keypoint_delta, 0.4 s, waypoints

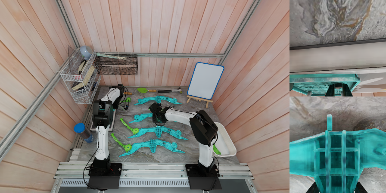R 117 841 475, 1 92 40, 100 -1 0, 43. L -264 824 574, -43 90 4, -11 -1 -99, 10. Camera 886, 1 76 65, 100 -1 0

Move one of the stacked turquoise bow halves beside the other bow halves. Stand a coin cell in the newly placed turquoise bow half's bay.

R500513503544501494457502494 L500489501502500503501500494
